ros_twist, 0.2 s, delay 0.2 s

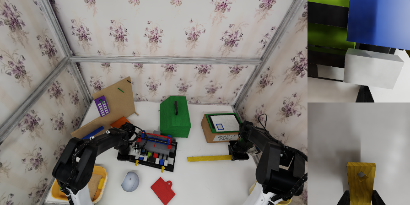R 327 -406 33, -2 4 -100, -100 -7 1, 25. L 308 188 14, 2 -7 -100, -100 2 -2, 0. Camera -55 17 851, 69 4 -72, 5 -100 -1

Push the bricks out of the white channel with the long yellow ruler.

right_twist: {linear: {x: 0.000, y: 0.000, z: 0.000}, angular: {x: 0.00, y: 0.00, z: 0.00}}
right_gripper: {position: 0.000}
left_twist: {linear: {x: -0.026, y: -0.048, z: 0.000}, angular: {x: 0.00, y: 0.01, z: 0.16}}
left_gripper: {position: 0.000}
